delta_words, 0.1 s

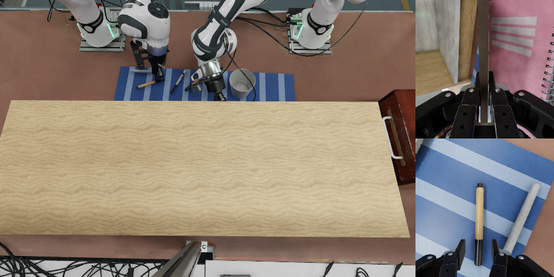R -244 982 641, -23 97 -9, -36 0 93, 40. L 64 942 413, 27 50 -82, -17 87 47, 10. Camera 1034, -1 95 32, 100 1 0

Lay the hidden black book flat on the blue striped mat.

R open 1 L right 4 away 3 tipaway 0 close 10
